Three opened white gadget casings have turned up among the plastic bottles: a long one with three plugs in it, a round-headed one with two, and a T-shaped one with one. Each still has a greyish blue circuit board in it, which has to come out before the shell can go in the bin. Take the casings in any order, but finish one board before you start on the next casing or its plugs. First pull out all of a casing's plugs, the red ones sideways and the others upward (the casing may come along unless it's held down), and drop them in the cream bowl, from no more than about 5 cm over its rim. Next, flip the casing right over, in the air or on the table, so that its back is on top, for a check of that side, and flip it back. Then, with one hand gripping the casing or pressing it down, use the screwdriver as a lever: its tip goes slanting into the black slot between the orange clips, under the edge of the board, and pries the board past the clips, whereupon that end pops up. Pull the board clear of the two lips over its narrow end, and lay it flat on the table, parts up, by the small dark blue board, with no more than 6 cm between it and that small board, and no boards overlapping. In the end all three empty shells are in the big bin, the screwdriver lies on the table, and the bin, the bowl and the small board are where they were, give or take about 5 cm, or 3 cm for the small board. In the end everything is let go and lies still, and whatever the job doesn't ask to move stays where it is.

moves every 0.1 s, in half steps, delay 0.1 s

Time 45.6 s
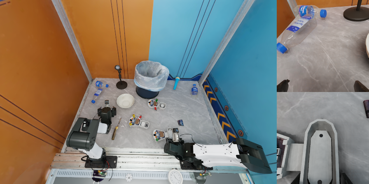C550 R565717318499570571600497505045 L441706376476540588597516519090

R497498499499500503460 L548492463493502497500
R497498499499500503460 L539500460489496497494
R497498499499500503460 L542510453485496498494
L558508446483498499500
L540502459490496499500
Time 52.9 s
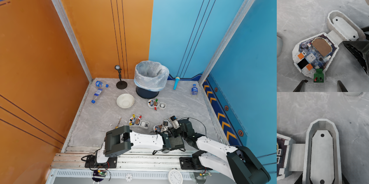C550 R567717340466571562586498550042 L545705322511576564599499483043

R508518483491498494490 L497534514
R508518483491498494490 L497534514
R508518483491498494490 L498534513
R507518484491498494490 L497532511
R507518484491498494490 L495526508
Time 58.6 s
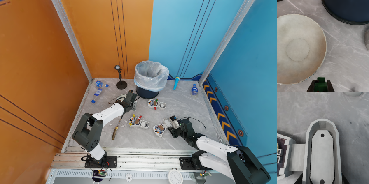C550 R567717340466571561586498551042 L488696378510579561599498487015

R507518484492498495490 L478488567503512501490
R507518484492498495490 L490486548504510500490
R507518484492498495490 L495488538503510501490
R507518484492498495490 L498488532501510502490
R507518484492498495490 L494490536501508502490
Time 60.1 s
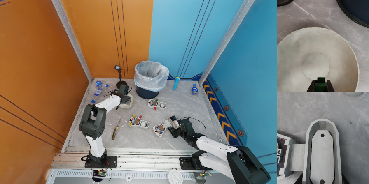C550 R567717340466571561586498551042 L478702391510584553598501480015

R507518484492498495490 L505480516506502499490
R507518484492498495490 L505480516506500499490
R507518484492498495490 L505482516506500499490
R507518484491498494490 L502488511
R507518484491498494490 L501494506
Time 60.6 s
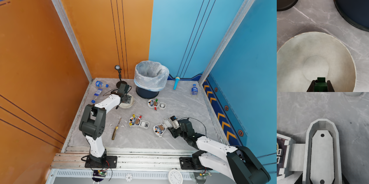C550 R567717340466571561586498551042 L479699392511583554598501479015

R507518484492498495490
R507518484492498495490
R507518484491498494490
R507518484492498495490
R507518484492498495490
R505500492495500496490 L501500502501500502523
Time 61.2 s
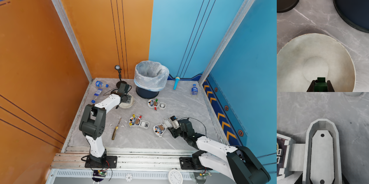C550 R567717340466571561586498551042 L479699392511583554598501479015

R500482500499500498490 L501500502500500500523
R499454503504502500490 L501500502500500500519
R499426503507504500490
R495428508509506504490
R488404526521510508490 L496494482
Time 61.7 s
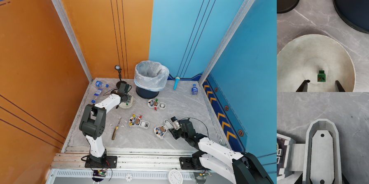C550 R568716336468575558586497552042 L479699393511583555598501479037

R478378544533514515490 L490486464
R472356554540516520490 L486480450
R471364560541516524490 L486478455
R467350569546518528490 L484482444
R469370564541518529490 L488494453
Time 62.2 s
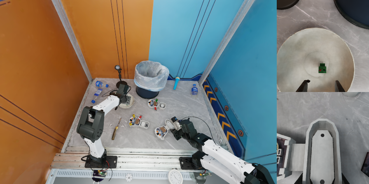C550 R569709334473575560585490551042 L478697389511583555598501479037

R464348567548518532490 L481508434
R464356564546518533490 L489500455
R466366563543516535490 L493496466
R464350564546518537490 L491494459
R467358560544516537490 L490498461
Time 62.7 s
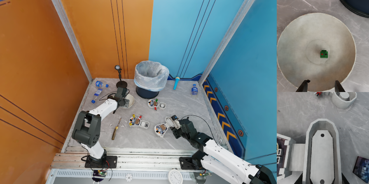C550 R568703336475571566586485548042 L475698382511584554598501479037

R464360560544514537490 L491496466
R467368558542514538490 L497490483
R464348560547516539490 L489500460
R463350558547514539490 L489500460
R465352557546514540490 L491496466
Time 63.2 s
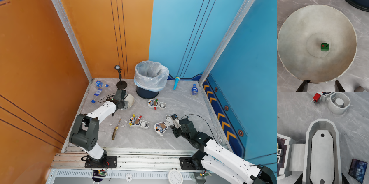C550 R567699337477568569587483546042 L474699377511584553598501479037

R470366554541514540490 L498490485
R465344557548516543490 L491502463
R464344555548514543490 L491502463
R462348554547514542490 L492500467
R469360552542514542490 L497494483
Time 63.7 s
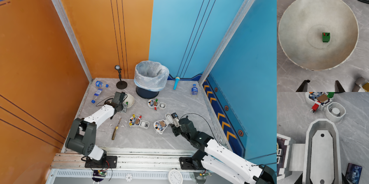C550 R566695338478565573588480544042 L472699373511584554598501479037

R464338555549516545490 L490504461
R464340555549514545490 L489506460
R464344553547514546490 L493502469
R469358549542512545490 L500496488
R472366546539512544490 L501502490
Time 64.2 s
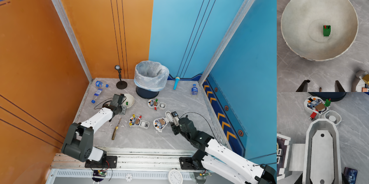C550 R565691340479561576588478542042 L471699369511583555598501479037

R469362545542512545490 L500502488
R469362545542512545490 L500502488500500500505
R464342548549512545490 L491506466502500499505
R468356543544512541490 L490504469
R465334547549514542490 L485508448
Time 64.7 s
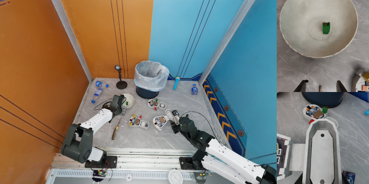C550 R564686341479556580590479539042 L470700366511583554598501479042

R471350544545514543490 L492502467
R469336545549514542490 L486510450
R475354539544514541490 L491506466
R477362535541512540490 L493508469
R475346536547514542490 L491510459
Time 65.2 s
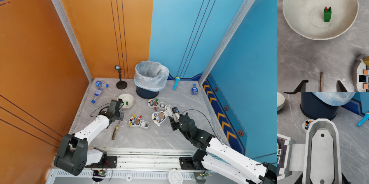C550 R561678344480547586591477534042 L468700359512582556598500479042

R476356534544512541490 L490514461
R471332537551512544490 L484516444
R479346534545512543490 L488512461
R483358529541510540490 L490514469495498503500
R480346529545512543490 L486518457495498503500
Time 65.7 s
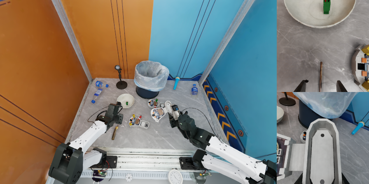C550 R559670346481539590592476530042 L467701353513581557598500478042

R482358525541510540490 L487518463495498503500
R482360525541508540490 L487518463495498503500
R483340527548512543490 L487516459495496503500
R484350524544510541490 L489518462492498502500
R485358521541508543490 L487518468492498502500
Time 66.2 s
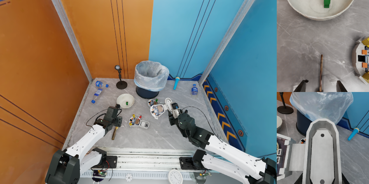C550 R558665348483532593593474526042 L465702348513581558598501478042

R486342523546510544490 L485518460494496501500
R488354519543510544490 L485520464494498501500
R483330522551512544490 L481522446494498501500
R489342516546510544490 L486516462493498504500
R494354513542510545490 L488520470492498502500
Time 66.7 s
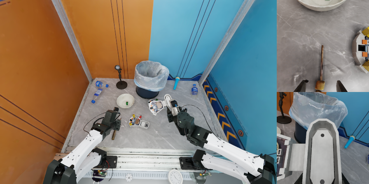C550 R555657351485523596594473521042 L464702342513580558598500478042

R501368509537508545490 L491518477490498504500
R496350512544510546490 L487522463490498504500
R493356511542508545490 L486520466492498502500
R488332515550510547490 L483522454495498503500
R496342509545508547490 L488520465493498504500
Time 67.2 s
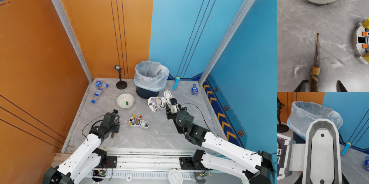C550 R553651353487515598595472517042 L463703338513580558598500478042

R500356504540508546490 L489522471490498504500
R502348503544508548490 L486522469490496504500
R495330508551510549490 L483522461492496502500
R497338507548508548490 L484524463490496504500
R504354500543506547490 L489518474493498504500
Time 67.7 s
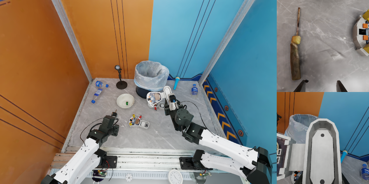C550 R550643356490504599596473511042 L461703334513580558598500478042

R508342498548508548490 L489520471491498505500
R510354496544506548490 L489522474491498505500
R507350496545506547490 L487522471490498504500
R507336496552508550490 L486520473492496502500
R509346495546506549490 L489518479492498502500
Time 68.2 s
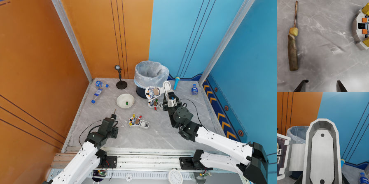C550 R548636358493493600596474505042 L461704331513580559598500478042

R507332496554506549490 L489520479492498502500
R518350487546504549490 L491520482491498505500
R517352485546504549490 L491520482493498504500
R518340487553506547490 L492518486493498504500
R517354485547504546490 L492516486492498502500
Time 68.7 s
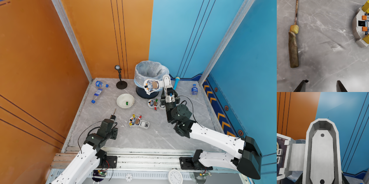C550 R545626362498480598597477497042 L460704329513580558598500478042

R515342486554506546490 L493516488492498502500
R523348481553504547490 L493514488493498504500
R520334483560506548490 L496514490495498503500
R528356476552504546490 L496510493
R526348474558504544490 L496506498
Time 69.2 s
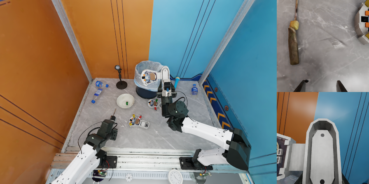C550 R540614365504466594598482489042 L459705328512581557598501479042

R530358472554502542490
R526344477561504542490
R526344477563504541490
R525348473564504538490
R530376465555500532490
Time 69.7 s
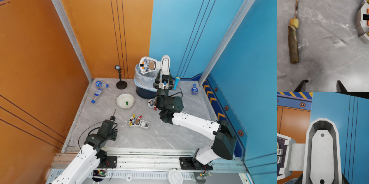C550 R537600369514450586598493481042 L459706328511582556598501479042

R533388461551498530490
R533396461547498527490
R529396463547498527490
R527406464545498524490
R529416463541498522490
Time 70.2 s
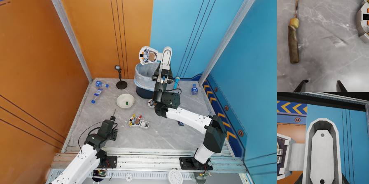C550 R536590371520440578597501476042 L459706328511582556598501479042

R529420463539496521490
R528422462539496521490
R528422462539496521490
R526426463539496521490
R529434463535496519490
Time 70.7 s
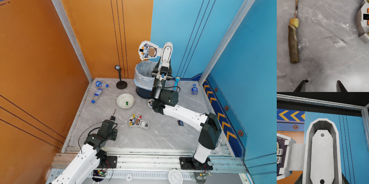C550 R535585371523436573597505475042 L459706328511582556598501479042

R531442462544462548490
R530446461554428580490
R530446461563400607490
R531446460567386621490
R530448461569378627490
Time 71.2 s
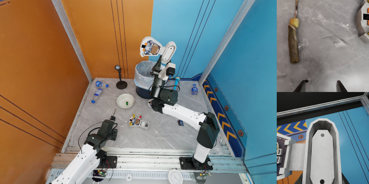C550 R535584372524435572594535501042 L459706328511582556598501479042

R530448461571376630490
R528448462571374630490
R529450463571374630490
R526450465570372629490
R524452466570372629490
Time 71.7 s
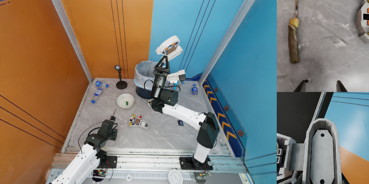C550 R536584371525435572527576559042 L459706328511582556598501479042

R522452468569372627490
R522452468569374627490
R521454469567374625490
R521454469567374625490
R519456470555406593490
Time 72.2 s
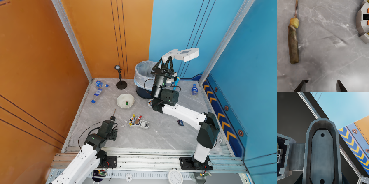C550 R536583371525435572434543561042 L459706328511582556598501479042

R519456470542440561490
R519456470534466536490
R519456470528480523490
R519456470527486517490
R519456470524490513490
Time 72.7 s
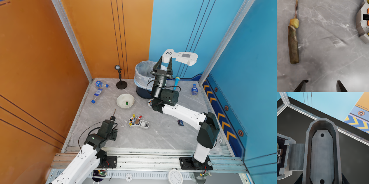C550 R536583371524435572410513542042 L459706328511582556598501479042

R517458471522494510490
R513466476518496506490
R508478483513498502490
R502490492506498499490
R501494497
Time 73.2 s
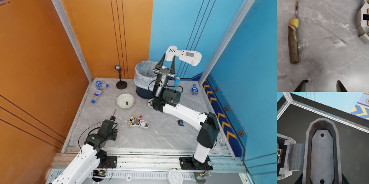C550 R538578368525430566408504539042 L459706328511582556598501479042

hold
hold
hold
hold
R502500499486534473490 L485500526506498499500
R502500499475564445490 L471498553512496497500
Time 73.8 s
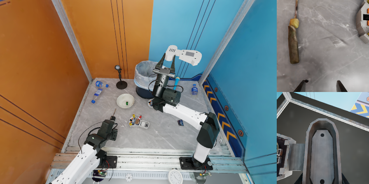C550 R537577368525429566408505540042 L459706328511582556598501479042

R502500499475564445490 L473498552512498497500
R502500499470582432490 L483492560516504495500
R503500498464596419490 L487486571522508494500
R503500498459612406490 L481486575522504494500
R503500498456620398490 L482486574523504495500
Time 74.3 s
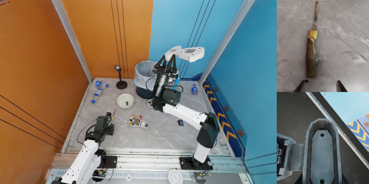C550 R538578368526429566442543569042 L451708338506579560599501488042

R502500499454624394490 L490480565526508496500
R503500498453626393490 L493478558523508495500
R509524488453592409490 L497476544521508496500
R513550476452556429490 L500480535517506497500
R518570468450530446490 L506480525512506497500
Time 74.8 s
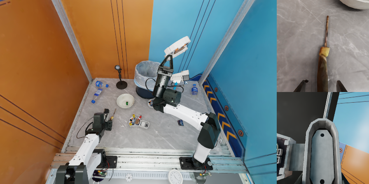C550 R539579367524429567526571566042 L447709347507575566599501489042

R519576465450516460490 L505484516510506496500
R518586472447510467490 L505488511508504498500
R514600480443510469490 L505486509508504498500
R512608485442510467490 L505488509506504499500
R511610484442510467490 L506490506503504498500
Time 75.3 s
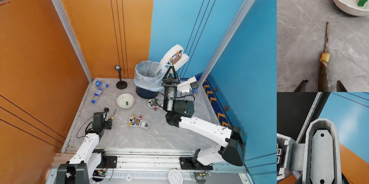C550 R543590357509443582550574545042 L447708348508573568599501488042

R513612483441510466490 L505492504
R516612481442510467490 L503492505
R518614480443510469490 L500492504
R520616479444510471490 L500492504
R520620479444512471490 L499494503
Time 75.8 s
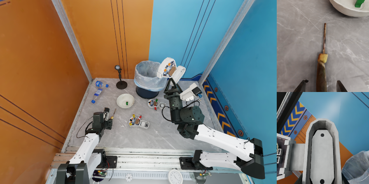C550 R545604350498469595566571524042 L448707349510573568599500486042

R520620476446512470490 L499494503
R524620474449514470490 L499494503
R525618473454514472490 L499494503
R532608471458516474490 L499494503
R535596469463516478490 L499496503
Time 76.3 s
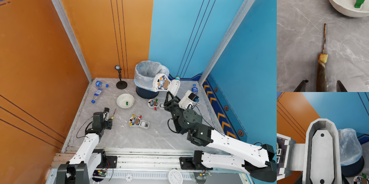C550 R546623344492500600580559506042 L448707349510572568599500486042

R540586466467518480490 L499496503
R544578464469520484490 L499496503
R546568467474520485490 L499496503
R547566469480522486490
R542570472483520484490
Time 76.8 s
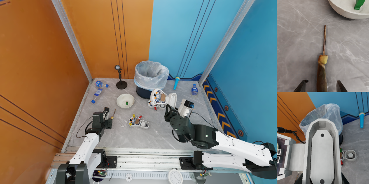C550 R549641336492528596589545494042 L448706349510572569599500486042

R536574471484518482490
R528552481492516486490
R526554482493516488490
R525560480494514487490
R526574477495512484490
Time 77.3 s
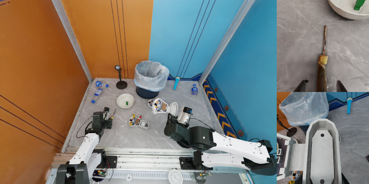C550 R553655330498544590592535485042 L448706349510572569599500486042

R523562484499512484490
R522560486501510486490
R521558485502510487490
R522570482499508484490
R519554488503508486490
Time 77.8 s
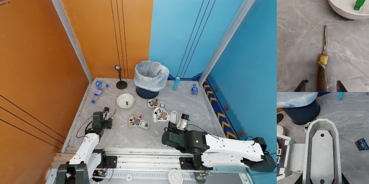C550 R556669324502555583595526481042 L448706349510572569599500486042

R519556488505508485490
R518558487505506485490
R520570483501504483490
R518554491505504485490
R518552491505504485490
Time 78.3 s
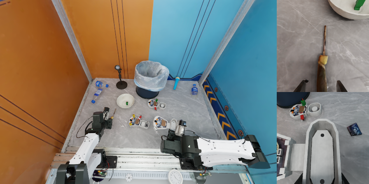C550 R559684318507564576596516478042 L448706349510572569599500486042

R515558491505504485490
R518570487504502483490
R515554493506502487490
R514554496507500489490
R511560498507500489490
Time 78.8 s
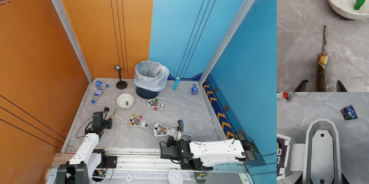C550 R561697312512571569597507476042 L448706349510572569599500486042

R514570496505498485490
R511550503509500488490
R506540510511498491490
R503536517513498494490
R509538518514498492490
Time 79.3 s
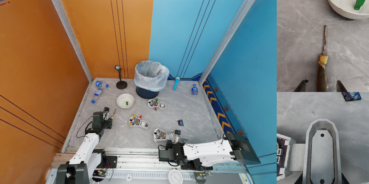C550 R562709309515576563597501475042 L448706349510572569599500486042

R510532520514496489490
R511524521516496488490
R512518523516496488490
R515516524518496487490
R516516523516496488490
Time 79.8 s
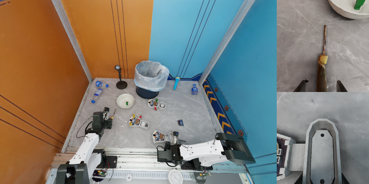C550 R561715308516577561597500476042 L448706349510572569599500486042

R524516516512496485490
R527518509507496484490
R531520504503496482490
R531518504504498483490
R531518504504498483490
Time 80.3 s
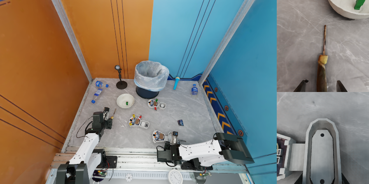C550 R561716309516576563597498477042 L448706349510572569599500486042

R529518506505498485490
R528518504505498485490
R528518504505498485490
R528518504503498486490
R528518504503498486490
R528518504503498486490
R528518504503498486490
R524518501503498486490 L501518506
R522516498503498486490 L503534512
R522516498503498486490 L502538515
R520514497502500487490 L501536513
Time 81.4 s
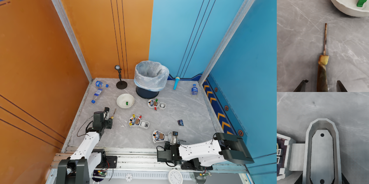C550 R561716309516576563597498477042 L447709350509574567599500486042

R518514496502500487490 L502526515509500499500
R518512496502500487490 L504522514509500499500
R518512496502498487490 L504516510507500500500
R518512496502498487490 L502514508507500500500
R517510494502498487490 L504516507506500499500
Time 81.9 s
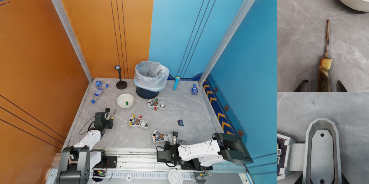C550 R561716309516575564597498477042 L447714352509573568599501487042

R516510495502498487490 L505520504
R516510495502498487490 L506520501
R516510495500498488490 L506516501
R516510495500498488490 L506512499
R516510495500498488490 L505512497
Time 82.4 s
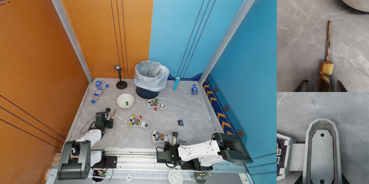C550 R561716309516575564597499477042 L447716354509572568599501487042

R516510495500498488490 L506508494
R517510497500498488490 L505510492
R517508497500498488490 L505510490
R517508497498498489490 L505510490
R517506497498498489490 L505508492
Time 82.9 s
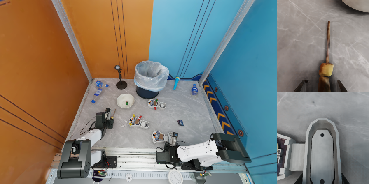C550 R561716309517574565597499476042 L447717354509572569599501487042

R517506497496498490490
R517506497496498490490
R515506498496498490490
R515506498496498490490
R515506498496498490490
